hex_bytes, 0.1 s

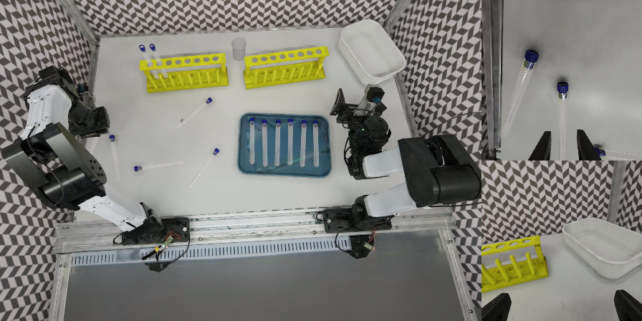R 348 696 427, 8 10 99, 99 7 -8, 92. L -430 750 325, -4 100 4, 96 3 29, 25. Camera 836, 0 95 30, 100 0 0

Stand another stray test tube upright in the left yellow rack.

8008008008008008000008008008007FC807804BA4
